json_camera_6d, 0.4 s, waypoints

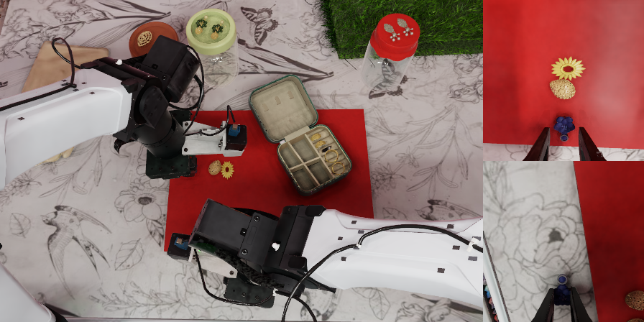R -2 163 688, -25 33 91, 19 -91 38, 17. L -86 4 751, 24 37 90, 1 92 -38, 29. Camera 720, -6 -39 -92
{"right": {"position": [-0.002, 0.163, 0.688], "rotation": [-0.949, -0.268, -0.164, 0.192, -0.907, 0.376], "gripper": 0.017}, "left": {"position": [-0.086, 0.004, 0.751], "rotation": [0.972, -0.102, -0.212, 0.014, 0.925, -0.381], "gripper": 0.029}}

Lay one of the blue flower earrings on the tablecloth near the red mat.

{"right": {"position": [-0.001, 0.165, 0.692], "rotation": [-0.950, -0.274, -0.150, 0.201, -0.904, 0.378], "gripper": 0.016}, "left": {"position": [-0.085, 0.007, 0.761], "rotation": [0.973, -0.110, -0.205, 0.022, 0.921, -0.389], "gripper": 0.030}}
